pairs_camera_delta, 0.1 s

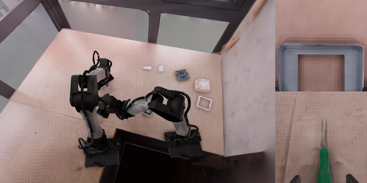R -239 96 854, -79 5 61, 30 -83 46, 51. L -245 -63 1011, -27 17 95, 72 -61 32, 86. Camera 865, -2 -48 -88

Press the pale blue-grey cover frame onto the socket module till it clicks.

R: position x=+0 y=+0 z=+0 grip=+1 | L: grip=-41
